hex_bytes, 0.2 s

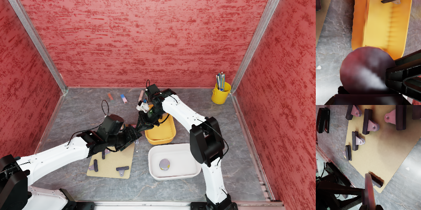R -88 726 446, -63 75 -21, 71 67 24, 7. L -104 741 405, 54 72 43, 71 -67 22, 58. Camera 888, 0 77 63, 100 0 0

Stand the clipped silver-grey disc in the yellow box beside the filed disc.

800800800800800800FFF800800800800800800BF5
